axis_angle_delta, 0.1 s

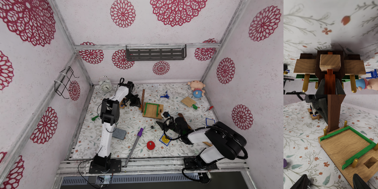R 285 -74 94, 67 66 -35, 71 -71 0, 60. L 432 75 66, -12 -57 -81, 98 -20 -1, 13. Camera -133 65 891, 64 -1 -77, -3 -100 -1

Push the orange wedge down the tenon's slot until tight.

right position: 0.0 0.0 0.0; gripper: 6.1
left position: 0.1 0.1 0.1; gripper: 3.8
